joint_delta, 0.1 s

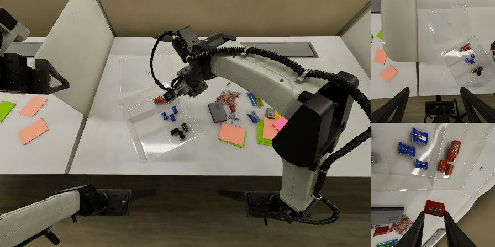R joints 38 126 114 -56 2 -92, 411 4 110, 31 20 -93, 71 60 37, 36. L joints 12 77 97 -84 7 12, 275 348 296, 46 -2 -89, -3 -100 1, 94. Camera 57 5 554, 41 1 -91, 1 -100 -1

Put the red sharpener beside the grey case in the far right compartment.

R538571606533511470487
